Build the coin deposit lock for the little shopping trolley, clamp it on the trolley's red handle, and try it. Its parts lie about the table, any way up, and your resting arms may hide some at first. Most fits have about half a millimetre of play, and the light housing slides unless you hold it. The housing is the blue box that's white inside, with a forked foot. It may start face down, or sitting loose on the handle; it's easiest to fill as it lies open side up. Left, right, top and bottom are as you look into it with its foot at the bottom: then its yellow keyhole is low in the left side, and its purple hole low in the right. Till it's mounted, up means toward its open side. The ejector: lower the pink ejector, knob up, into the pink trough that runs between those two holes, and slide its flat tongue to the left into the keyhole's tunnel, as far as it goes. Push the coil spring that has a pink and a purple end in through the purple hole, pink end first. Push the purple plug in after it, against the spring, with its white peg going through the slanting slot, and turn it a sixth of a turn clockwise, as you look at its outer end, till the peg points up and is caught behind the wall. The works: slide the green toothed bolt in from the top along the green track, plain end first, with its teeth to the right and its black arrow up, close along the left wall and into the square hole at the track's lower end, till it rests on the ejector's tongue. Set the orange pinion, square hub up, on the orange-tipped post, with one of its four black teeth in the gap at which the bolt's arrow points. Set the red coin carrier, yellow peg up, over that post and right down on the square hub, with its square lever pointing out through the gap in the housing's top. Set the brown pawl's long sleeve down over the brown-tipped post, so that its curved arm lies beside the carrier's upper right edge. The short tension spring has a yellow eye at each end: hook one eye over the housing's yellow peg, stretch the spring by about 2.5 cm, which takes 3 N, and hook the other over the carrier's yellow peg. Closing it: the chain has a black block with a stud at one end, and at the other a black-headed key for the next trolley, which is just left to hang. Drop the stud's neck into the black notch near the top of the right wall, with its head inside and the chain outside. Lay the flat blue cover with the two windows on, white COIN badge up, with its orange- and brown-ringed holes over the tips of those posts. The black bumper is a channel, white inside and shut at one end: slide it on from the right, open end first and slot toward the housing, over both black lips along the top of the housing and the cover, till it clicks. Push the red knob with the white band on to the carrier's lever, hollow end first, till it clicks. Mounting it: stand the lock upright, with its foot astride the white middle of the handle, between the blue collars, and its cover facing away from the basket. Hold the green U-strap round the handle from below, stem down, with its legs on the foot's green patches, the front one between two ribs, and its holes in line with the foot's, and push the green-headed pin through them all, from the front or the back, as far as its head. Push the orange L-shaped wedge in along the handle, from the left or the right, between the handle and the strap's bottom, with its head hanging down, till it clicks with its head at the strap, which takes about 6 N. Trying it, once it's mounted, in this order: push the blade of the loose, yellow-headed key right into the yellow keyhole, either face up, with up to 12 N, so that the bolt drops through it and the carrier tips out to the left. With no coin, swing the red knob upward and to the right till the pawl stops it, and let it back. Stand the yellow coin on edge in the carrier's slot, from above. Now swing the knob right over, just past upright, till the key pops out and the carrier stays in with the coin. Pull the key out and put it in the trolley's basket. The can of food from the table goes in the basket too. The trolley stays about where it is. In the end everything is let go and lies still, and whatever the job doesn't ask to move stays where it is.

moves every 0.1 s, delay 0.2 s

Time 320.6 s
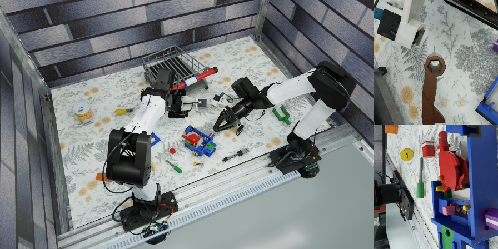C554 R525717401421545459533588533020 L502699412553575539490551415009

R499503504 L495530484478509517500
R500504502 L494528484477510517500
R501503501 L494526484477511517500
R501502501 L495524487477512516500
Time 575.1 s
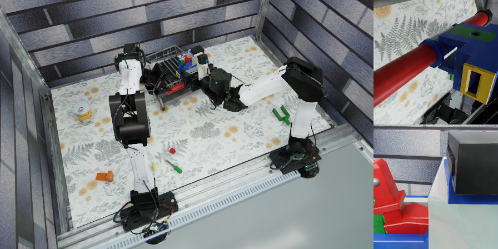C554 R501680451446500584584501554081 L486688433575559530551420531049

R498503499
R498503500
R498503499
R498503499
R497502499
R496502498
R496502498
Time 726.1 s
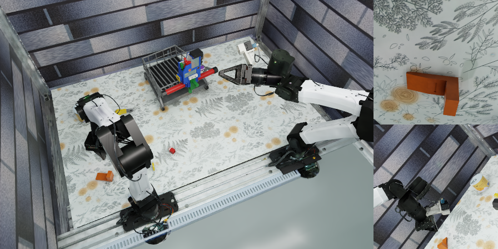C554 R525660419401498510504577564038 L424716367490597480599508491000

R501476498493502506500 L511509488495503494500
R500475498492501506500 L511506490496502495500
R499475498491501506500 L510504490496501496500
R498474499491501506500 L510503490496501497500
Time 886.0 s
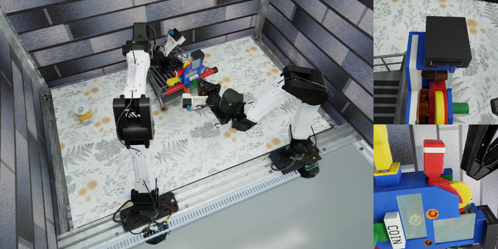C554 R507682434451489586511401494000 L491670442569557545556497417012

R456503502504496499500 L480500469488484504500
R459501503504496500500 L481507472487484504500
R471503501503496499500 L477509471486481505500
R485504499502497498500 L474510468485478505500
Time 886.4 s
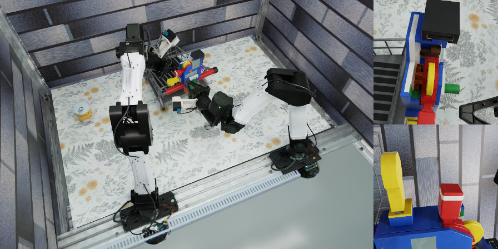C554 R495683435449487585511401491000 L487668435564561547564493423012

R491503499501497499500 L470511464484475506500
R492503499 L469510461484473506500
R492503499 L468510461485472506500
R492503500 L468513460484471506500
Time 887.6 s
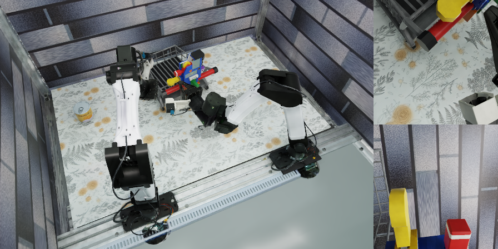C554 R492684435446486583509401490000 L466675406520583552598487484012

L468515456490470508500
L470514459491473507500
L474512464492476507500
L479510473494482506500
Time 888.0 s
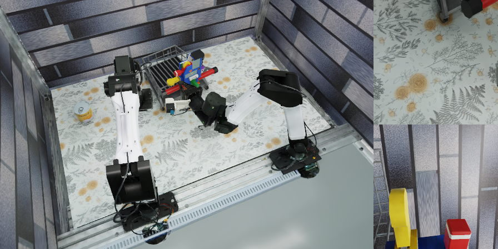C554 R492684435446486583509401490000 L460678395504587548599490509012

L482510476495484505500
L484509478495486505500
L484509477495487505500
L485507478496488505500
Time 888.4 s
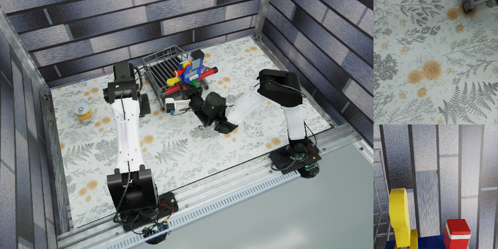C554 R492684435446486583509401490000 L456680390496589546597493522012

L486507479496488505500
L486507480496489505500
L487507480496489505500
L487507480496490504500
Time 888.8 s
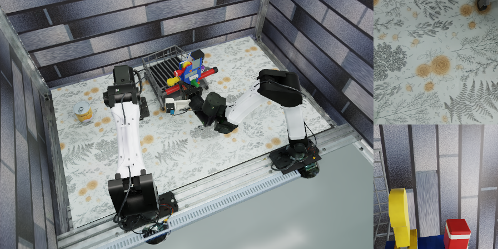C554 R492684435446486583509401490000 L454680387491589544596495528012

L489506483496491504500
L490505485497493504500
L492506487497494503500
L492505488497495503500
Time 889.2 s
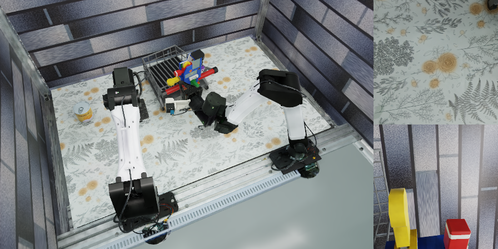C554 R492684435446486583509401490000 L453681385488590543594496533012

L492505489497495503500
L493504489497495503500
L494504490497496503500
L496502493498497502500
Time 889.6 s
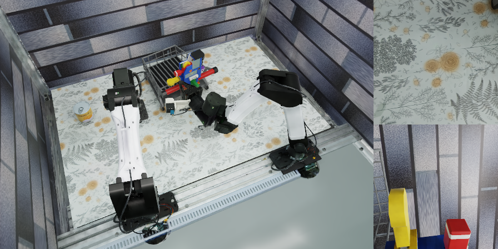C554 R492684435446486583509401490000 L452682384487590542594498535012

L497502496
L499501499
hold
hold
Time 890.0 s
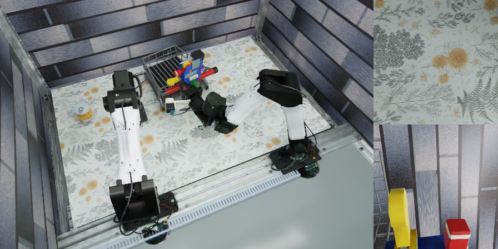C554 R492684435446486583509401490000 L451682382484590540593500537012

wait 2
R494499508
R488499516500499500500
R488496517496499506500
R492496515492499511500
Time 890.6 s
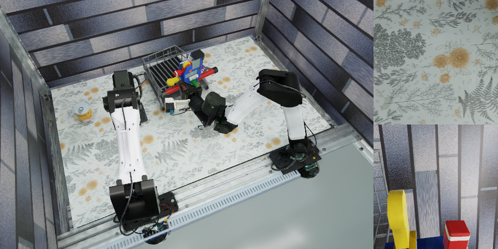C554 R490683436447485583511401489000 L451682382484590540593500538012

R495496506488498516500
R496495502485497520500
R498493501484498522500
R500490501483498523500
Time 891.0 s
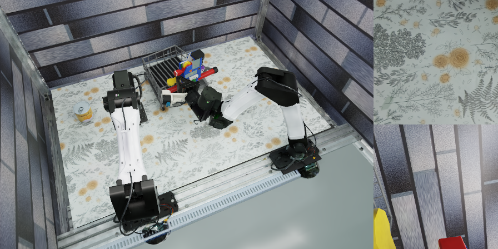C554 R488681440449485584524403497000 L451682382484590540593500538012

R502486501483499524500
R505483502483500525500
R507478502484500527500
R509474501484500528500
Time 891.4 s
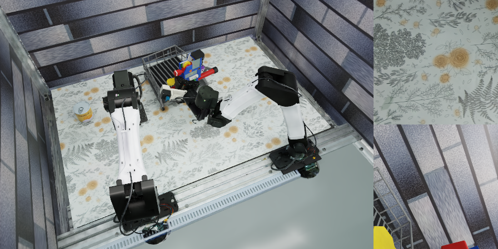C554 R487682441450489586542410512000 L451682382484590540593500538012

R510473502484500528500
R512473503483501528500
R513474504483501529500
R514473504483502529500
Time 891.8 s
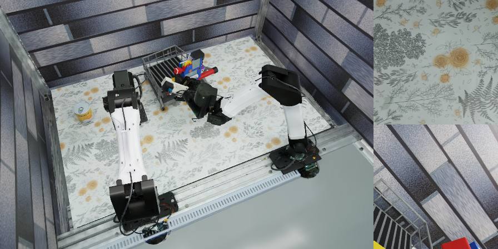C554 R488679441451491587560424526000 L451682382484590540593500538012

R515473505483502530500
R516473506483502530500
R518473506483503530500
R519474508483503529500
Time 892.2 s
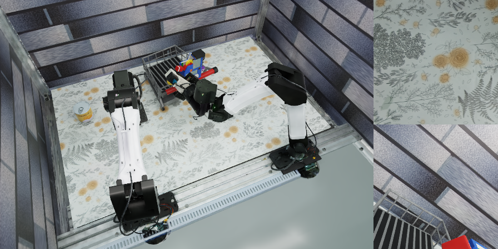C554 R488677441452494587574444537000 L451682382484590540593500538012

R520476510483504529500
R521477511483504529500
R522476513483504530500
R523475514484504530500
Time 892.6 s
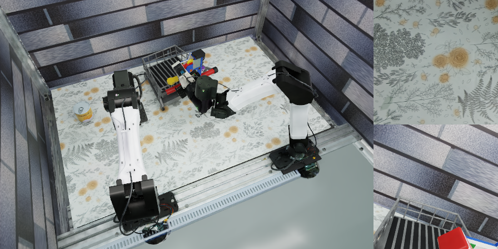C554 R490675441452498588584469545000 L451682382484590540593500538012

R522476514487504525500
R521478513491504519500
R520481512494504514500
R520483512495504511500
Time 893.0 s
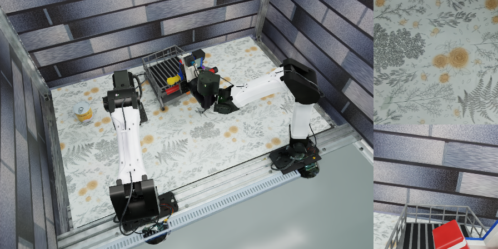C554 R493672443453500588588494547000 L451682382484590540593500538012

R520484512496504510500
R520485511497504508500
R518486509498504506500
R516488507499503504500
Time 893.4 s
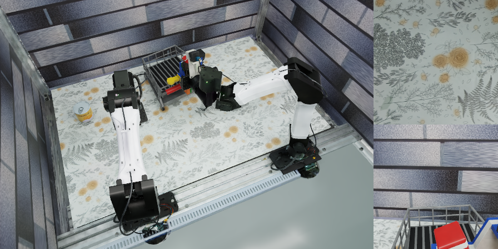C554 R495670445454500589589503546000 L451682382484590540593500538012

R514488506499503503500
R514489506500503503500
R514489506500503503500
R513490505500503503500
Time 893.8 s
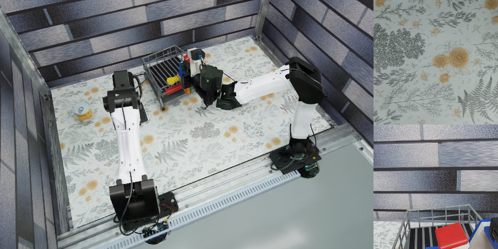C554 R496670445454501589589505546000 L451682382484590540593500538012

R508494503
R503501500
R500507500
R500507500
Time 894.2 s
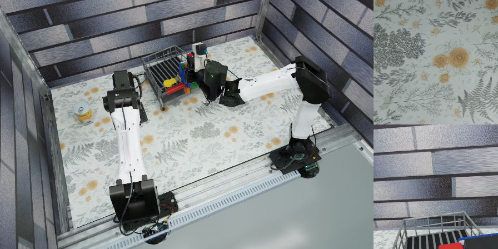C554 R499665447456498590589509544000 L451682382484590540593500538012

R500507500
R500507500
R500506500
R500505500
R499505500
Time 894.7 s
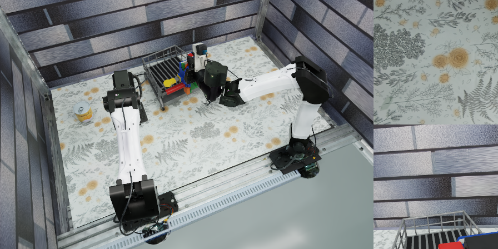C554 R499666447456499590590508544000 L451682382484590540593500538012

R499504500
R499504500
R499504500
R499504500
R499504500
R499504500
R499503500
R499502500
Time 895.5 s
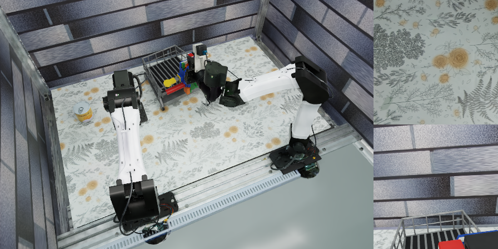C554 R499666447457499590590508543000 L451682382484590540593500538012

hold
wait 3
R495502497504500493500
R491503495508500487500
R488503492512500482500
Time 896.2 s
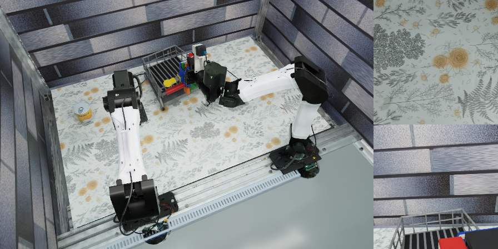C554 R499667447457500590590506543000 L451682382484590540593500538012

R487499492514501481500
R487492491516500482500
R487494492516499481500
R486496490516498480500
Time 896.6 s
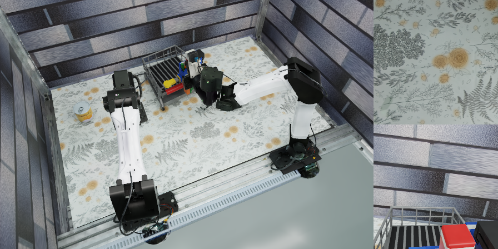C554 R497670446459498591590484540000 L451682382484590540593500538012

R487496490515498480500
R492495487511498485500
R495495483508496491500
R498494482505496497500
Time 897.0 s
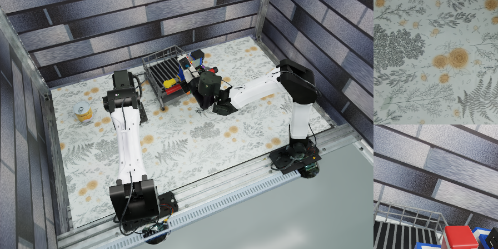C554 R495672444460495592585461535000 L451682382484590540593500538012

R498491483503495501500
R499486485503496504500
R499483485502496506500
R500481485502495507500
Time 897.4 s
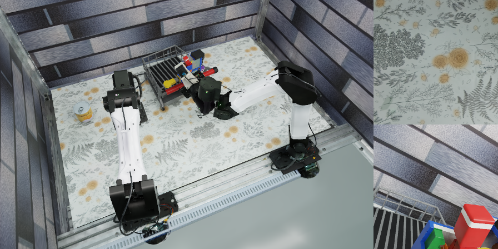C554 R496675441460497592581453534000 L451682382484590540593500538012

R500480485502495507500
R499478488502495508500
R499475490502495508500
R498474492502495509500
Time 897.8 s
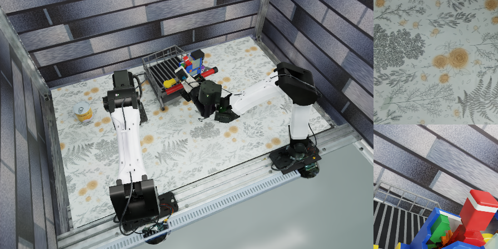C554 R496677438460498592580451534000 L451682382484590540593500538012

R498474492502495509500
R498475492502495509500
R497475492502495509500
R497478493502495508500
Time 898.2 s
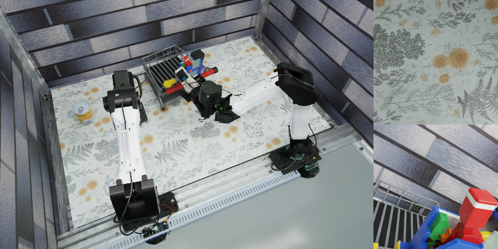C554 R497676438460497592581452533000 L451682382484590540593500538012

R497485495501496505500
R496492497501497502500
R496498498
R497500499
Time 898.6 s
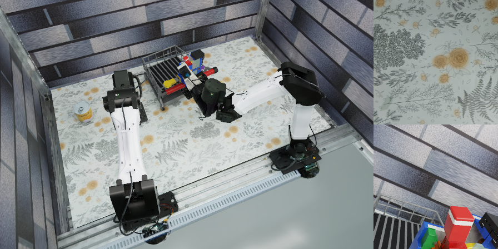C554 R497671437459493591583457535000 L451682382484590540593500538012

R498500500
hold
hold
hold
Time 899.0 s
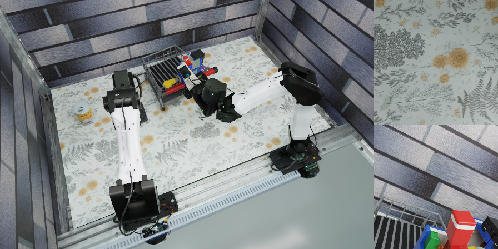C554 R496671436457493590583457536000 L451682382484590540593500538012

hold
L504501508500508498533
L508502516500515496533
L511503524501522494518
L513502527502526493500
